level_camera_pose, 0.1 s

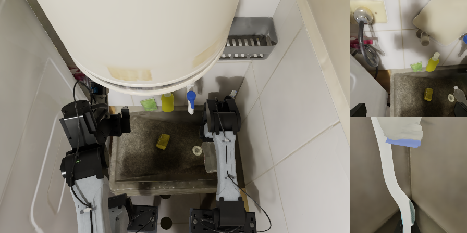R 259 1019 554, 60 37 71, 75 3 -66, 9. L -179 619 325, 4 56 83, 100 -1 -5, 92. Camera 1097, 1 90 44, 100 -1 0
R565755388560537571575503434009 L455655331504556583600499495092

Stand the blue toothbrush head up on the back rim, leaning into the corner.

R568751390564533570573504432003
